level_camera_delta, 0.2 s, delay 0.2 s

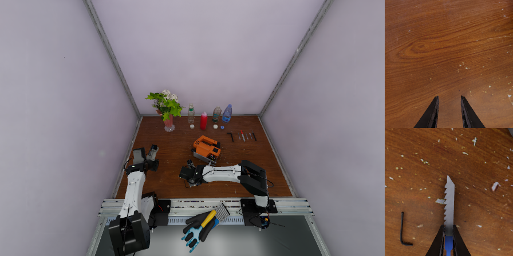R 20 867 277, -8 95 30, 92 -5 39, 11. L -233 783 353, 15 82 56, 97 0 -25, 29. Camera 895, 1 78 63, 100 -1 0

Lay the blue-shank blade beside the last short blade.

R489479503501500506495 L500500500500500500501
